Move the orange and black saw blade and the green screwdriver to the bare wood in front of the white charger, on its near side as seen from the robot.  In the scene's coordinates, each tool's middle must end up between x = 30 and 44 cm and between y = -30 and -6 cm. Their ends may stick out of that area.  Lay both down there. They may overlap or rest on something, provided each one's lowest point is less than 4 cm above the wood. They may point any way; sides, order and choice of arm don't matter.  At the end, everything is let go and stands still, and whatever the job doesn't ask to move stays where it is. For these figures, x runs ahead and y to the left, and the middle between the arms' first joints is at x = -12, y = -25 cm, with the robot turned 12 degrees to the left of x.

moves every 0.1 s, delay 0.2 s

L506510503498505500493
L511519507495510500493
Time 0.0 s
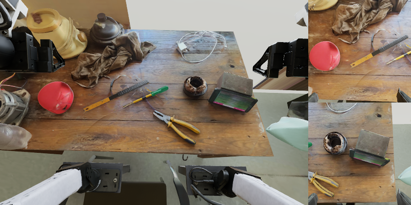C566 R578570300502589546600500495092 L437568304500588547600500499092

L518531512493517501490
L524537516491522501493
L531546518489528502490
L535551520488532502493
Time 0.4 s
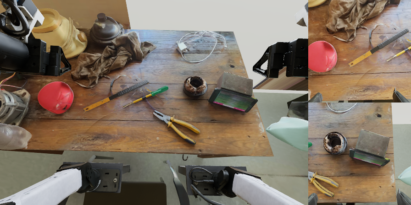C566 R578570300502589546600500495092 L440575306503591541600501491081

L537556521487535503490
L538557521487536504493
L537559520488537506490
L535559519489537507492
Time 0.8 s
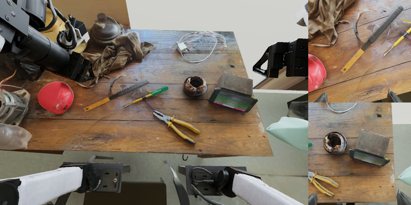C566 R578570300502589546600500495092 L450593313510597524592500461068

L529561516490537509489
L524562514490537511493
L516559510492533511495
L511555508494529510500
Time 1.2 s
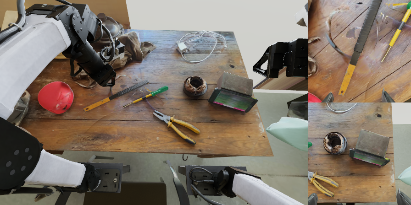C566 R578570300502589546600500495092 L461611319510599508575498434055

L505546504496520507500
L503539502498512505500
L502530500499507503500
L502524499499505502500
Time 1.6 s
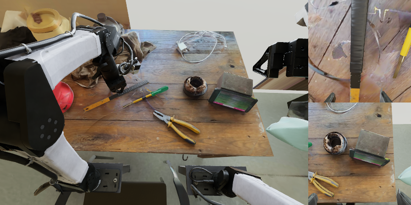C566 R578570300502589546600500495092 L466632322502600499552498415051

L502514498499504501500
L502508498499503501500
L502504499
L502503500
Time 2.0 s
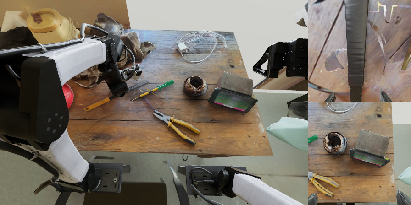C566 R578570300502589546600500495092 L466639322500600498550498413051

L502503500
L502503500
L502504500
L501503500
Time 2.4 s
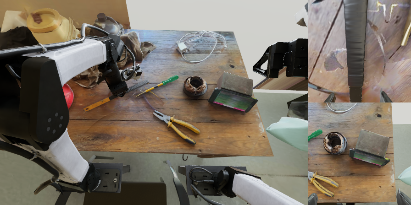C566 R578570300502589546600500495092 L466639322500600498549498413051

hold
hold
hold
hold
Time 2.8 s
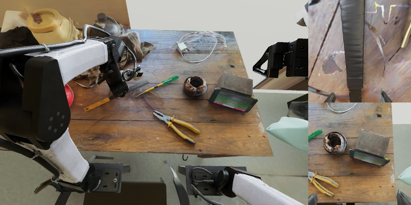C566 R578570300502589546600500495092 L466639322499600497548498412051

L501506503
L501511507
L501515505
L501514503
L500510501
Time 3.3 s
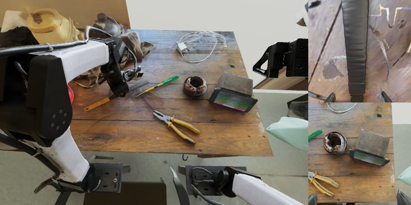C566 R578570300502589546600500495092 L467642323499600497547498412051

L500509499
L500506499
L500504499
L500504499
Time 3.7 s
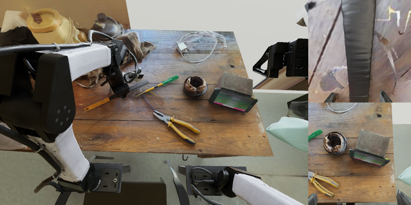C566 R578570300502589546600500495092 L467645323499600498547499412050

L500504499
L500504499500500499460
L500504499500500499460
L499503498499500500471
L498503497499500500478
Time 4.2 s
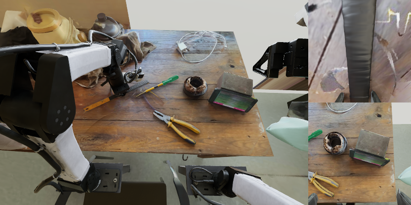C566 R578570300502589546600500495092 L467645324500600499547499412026

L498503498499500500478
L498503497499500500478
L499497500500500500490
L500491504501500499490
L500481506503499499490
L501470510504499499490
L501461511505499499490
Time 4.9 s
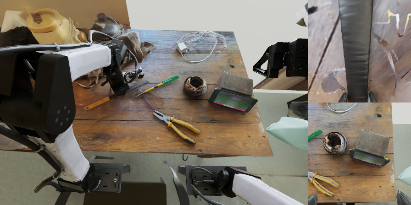C566 R578570300502589546600500495092 L467645324500600499546499411023

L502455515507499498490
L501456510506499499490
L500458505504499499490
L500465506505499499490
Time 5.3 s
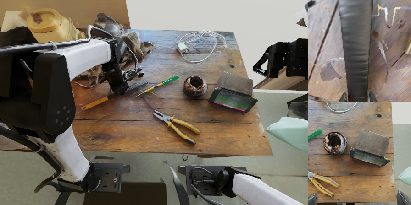C566 R578570300502589546600500495092 L467642322499600494547496412023

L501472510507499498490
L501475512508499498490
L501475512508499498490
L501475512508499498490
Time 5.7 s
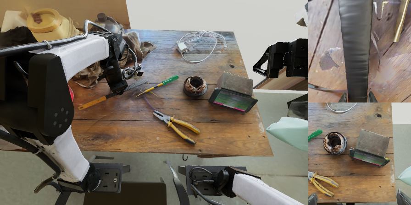C566 R578570300502589546600500495092 L466637321498600491547493412023

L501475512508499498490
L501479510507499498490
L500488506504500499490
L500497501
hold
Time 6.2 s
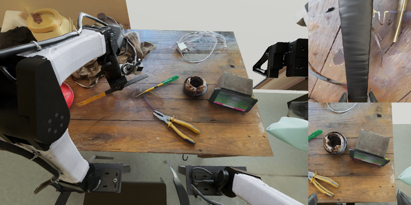C566 R578570300502589546600500495092 L467632323499600498547498411023

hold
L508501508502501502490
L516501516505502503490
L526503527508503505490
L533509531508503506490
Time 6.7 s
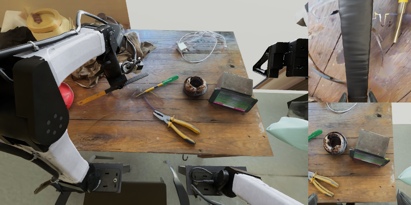C566 R578570300502589546600500495092 L468630325499600501546501411023

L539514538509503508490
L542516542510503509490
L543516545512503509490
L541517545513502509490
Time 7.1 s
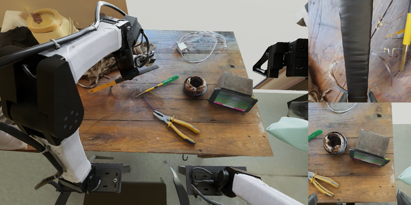C566 R578570300502589546600500495092 L480628336496599513539514409023

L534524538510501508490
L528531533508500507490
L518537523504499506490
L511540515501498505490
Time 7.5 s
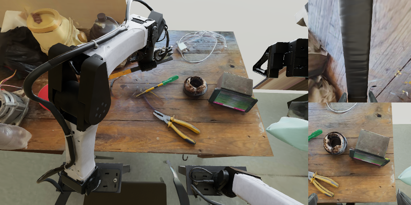C566 R578570300502589546600500495092 L495630350491595528533530410023

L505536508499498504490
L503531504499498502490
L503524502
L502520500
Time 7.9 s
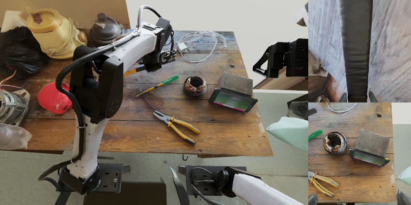C566 R578570300502589546600500495092 L498638355488594531532533411023

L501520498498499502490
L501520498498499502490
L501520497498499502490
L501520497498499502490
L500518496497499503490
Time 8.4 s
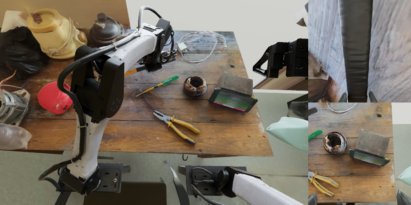C566 R578570300502589546600500495092 L499638356489594532533534412023

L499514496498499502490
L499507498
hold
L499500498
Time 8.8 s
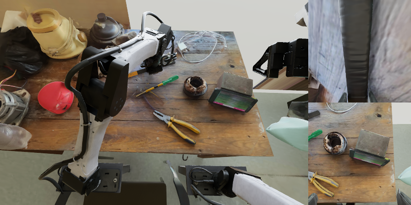C566 R578570300502589546600500495092 L499643356487594530533533412023

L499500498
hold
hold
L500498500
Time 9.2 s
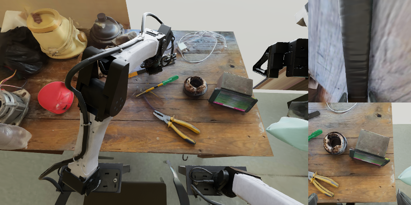C566 R578570300502589546600500495092 L499644355486594530533533412023

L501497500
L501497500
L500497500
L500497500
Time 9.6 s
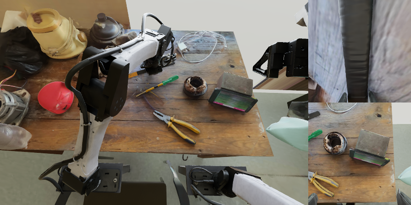C566 R578570300502589546600500495092 L499644355486594530533533412023

L500496500500501500524
L500494500500501500524
R491509507498505500494 L501490501500501500519
R482517513495510500494 L503488500
R477525518493515501491 L504480503
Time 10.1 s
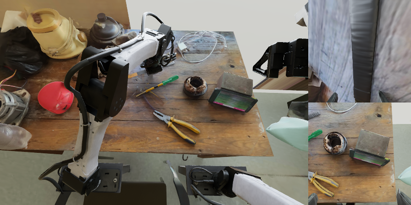C566 R578570300502589546600500495092 L498643356485594532533535412045

R479528520492520501494 L507473508501501497500
R483525518493522501500 L508473510502501496500
R483524518494523501493 L505471506502501497500
R482524519495523501493 L502468503
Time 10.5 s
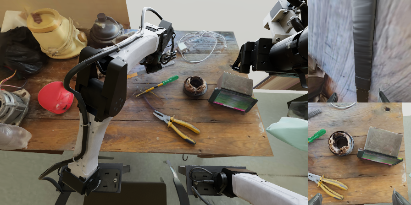C566 R567578306504592538599501488081 L498638355484594529533533412045

R482523519495521501500 L501465502
R481524520495521501494 L495458502503501496500
R480522521496522501494 L487454499503501496500
R479517522498521501500 L483450498503501496500
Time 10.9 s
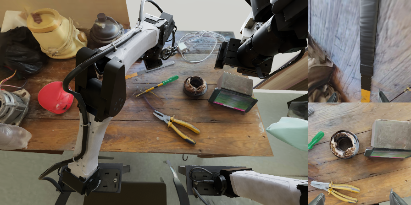C566 R560587311509596528596500470073 L498632354483595528532532411045

R478514524499521502493 L474455496504501496500
R477513525500521503493 L466465493503501496500
R478514524499520503500 L463475490501501497500
R477516523498520503494 L462483488500502497500
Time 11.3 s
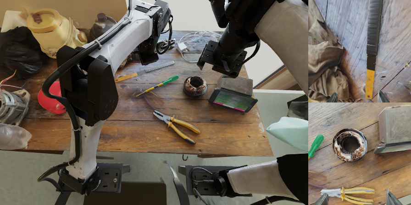C566 R552596317511598518589498454064 L492620352484594530533534412045

R475516524498519504494 L462488488500502497500
R474516523499518504500 L463490487500503498500
R472518522498519505493 L462489487500503498500
R471519522498519506493 L462489486500503497500
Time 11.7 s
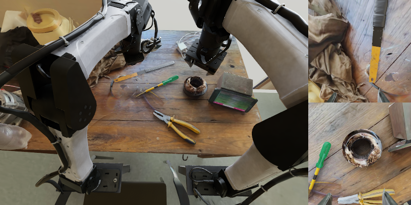C566 R544604325512599511579497439057 L479616348484594530534534412045

R472519521498519506500 L465489488500503497500
R473523519498519507500 L470490490500503497500
R473525519498519507500 L475492491501504497500
R475524518498518507500 L479493492501503497500
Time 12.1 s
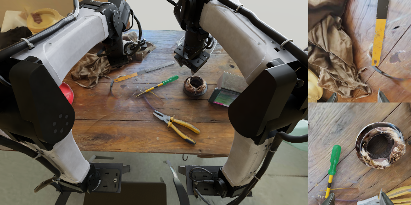C566 R536613331509599504568497427051 L465614344483594530534534412045

R477527516498516507500 L488494495500503497500
R480527515500514506500 L496494499500503497500
R483524513500512505500 L500495500500503497500
R486521509499510504500 L500495500501502497500
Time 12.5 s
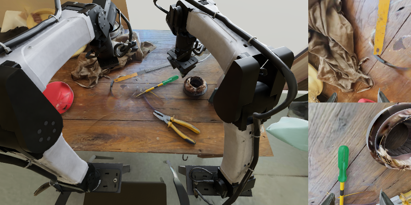C566 R531622334505600499556496418051 L459614342484594530534534412045

R490513506500506503500 L500495500501501497500
R492511505501504502500 L500495500501501497500
R493511503 L499496500
R495514500 L500497500
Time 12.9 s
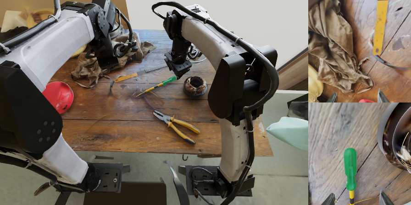C566 R527629337501600498548498412051 L459613342485594530533533411045

R496515498
R497515498
R497516498
R497516498
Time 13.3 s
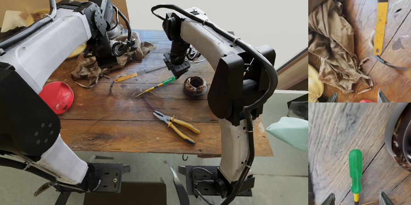C566 R526631339500600500546501411051 L459612342487594531533533412045

R497516498
R497513498
R497510498
R497508498
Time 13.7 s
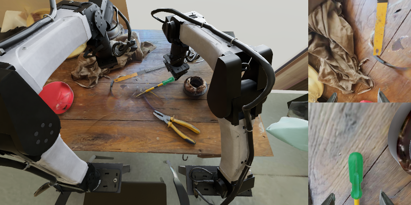C566 R526634339500600500546500411051 L459612342487594530533533411045

R497507498
R497507498
R497507498
R498506498
R499504499
hold
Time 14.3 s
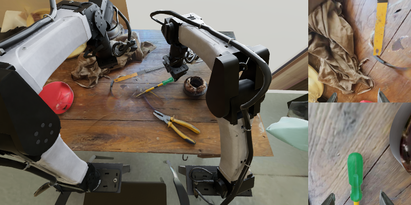C566 R525636339500600499546499411051 L459612342487594531533533411046

hold
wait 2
R497509502
R493517504500499500500
R494522501
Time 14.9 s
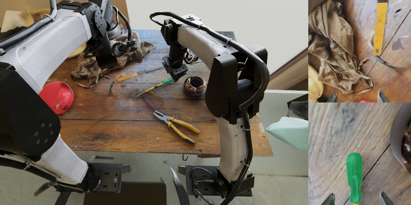C566 R525636339500600499546499411051 L459612342487594531533533411046

R497521498
R500514498
R501510499
R501505500
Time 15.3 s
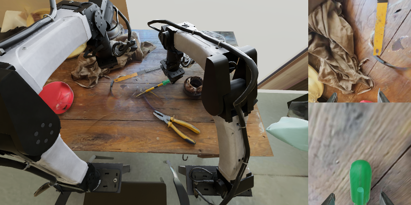C566 R523643339500600499547499412051 L459612342487594531533533411046

R501503499
hold
hold
R501500500500500500460
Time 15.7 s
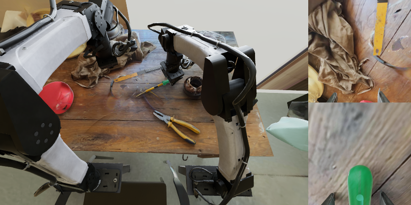C566 R523645339500600499547499412051 L459612342487594531533533411046

R501500500500500500460
R501500500499500500471
R501499499499500500478
R501499501500500500478
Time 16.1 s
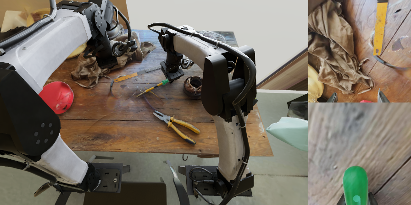C566 R523645340500600499547499412023 L459612342487594531533533411046

R501500501500500500478
R499494503501500500490
R498488506502500501490
R497479509504500501490
R495470513506500502490
R496463513506500502490
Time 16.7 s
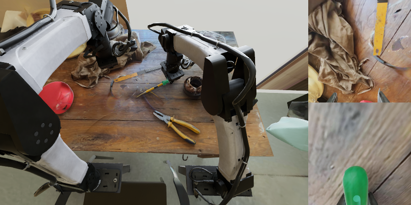C566 R524645339500600498547498412023 L459612342487594531533533412046

R497460512506500502490
R498464506504500501490
R500469501502500501490
R500475503
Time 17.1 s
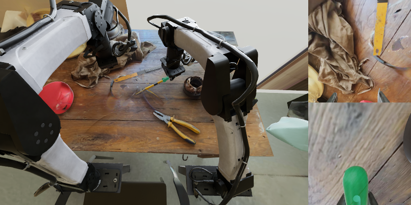C566 R523639339500600497547497412023 L459612342487594531533533412046

R498479507505500502490
R497480509506500502490
R497481508505500502490
R497481508505500502490
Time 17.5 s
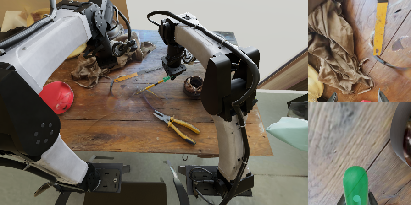C566 R524636338501600494547495412023 L459612342487594531533533412046

R497482508505500502490
R498486506504500502490
R499489504503500501490
R499490503
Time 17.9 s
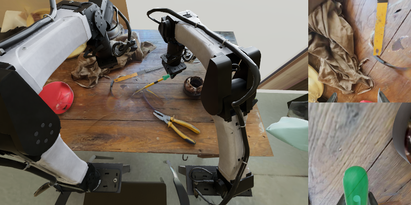C566 R524635339501600496547496412023 L459612342487594531533533412046

R499491502
R499492501
R500493501
R500494501
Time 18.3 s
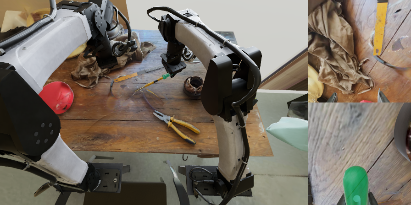C566 R523633340500600497547498412023 L459612342487594531533533412046

R500497501
hold
hold
hold
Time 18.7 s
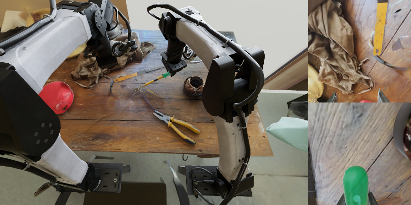C566 R523632340500600499547499412023 L459612342487594531533533412046

hold
R504502508503505502490
R508503517507510503490
R512508524510515505490
R519515524510520505490
R520525517504517503490
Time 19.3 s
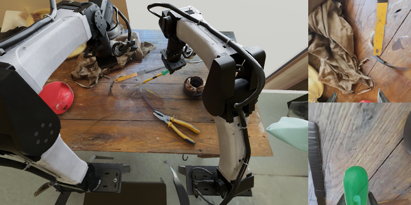C566 R523631345497600506543507410023 L459612342487594531533533412046

R517532510499511501490
R512535504497506500490
R509542499495503499490
R509546493492502498490
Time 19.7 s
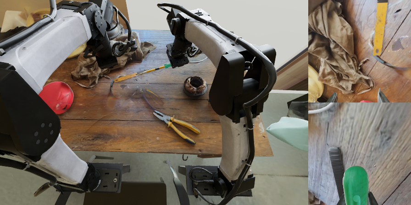C566 R526632353494598518530519407023 L459612342487594531533533412046

R508546491491502498490
R508541490492502498490
R508536491492502498490
R508533491492502498490
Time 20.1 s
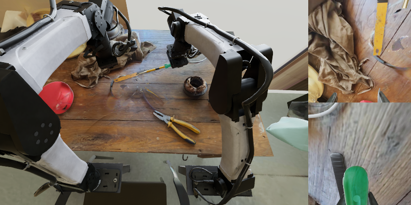C566 R527636355493598520529521407023 L459612342487594531533533412046

R508531491493502498490
R508531492493502498490
R508530491493502498490
R507527492494501498490
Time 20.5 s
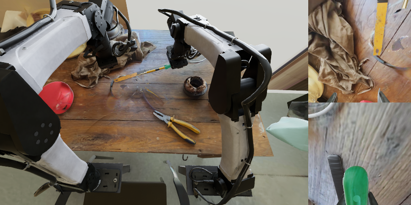C566 R527637355493598520529521406023 L459612342487594531533533412046

R504517494496501499490
R501506498
hold
hold
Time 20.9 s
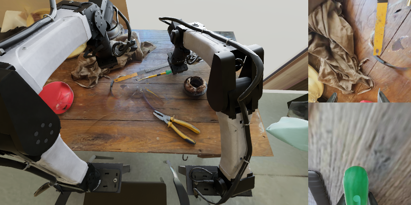C566 R529644352495599514527514405023 L459612342487594531533533412046

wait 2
R500498500500500500537
R500496500500500500537
R500491501500500500527
R500487501
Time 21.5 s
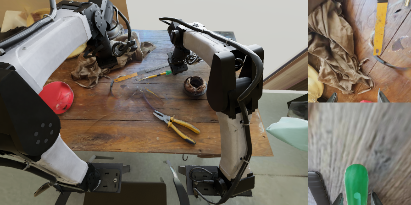C566 R529644352495599514527515405031 L459612342487594531533533412046

R499476505
R497466511503500501500
R498461507504500501500
R501461498503500501500
